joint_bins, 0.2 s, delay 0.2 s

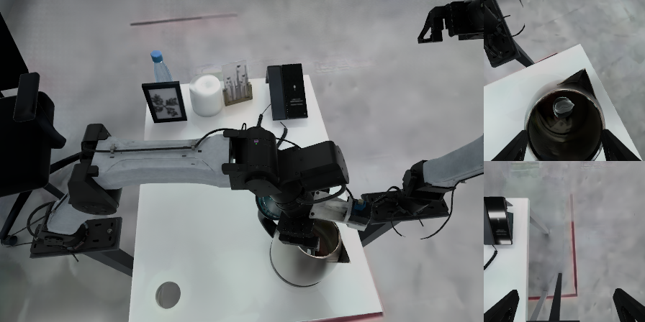R joints -13 76 99 -83 -6 -12, 278 -474 362, 49 0 -87, 0 -100 0, 95. L joints -96 131 134 -61 11 16, -89 -127 233, -24 -49 -84, -90 43 1, 75. Camera -242 35 779, 50 -5 -86, -10 -99 0

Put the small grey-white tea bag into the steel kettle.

128 128 128 128 128 128 255 130 124 141 110 129 130 204
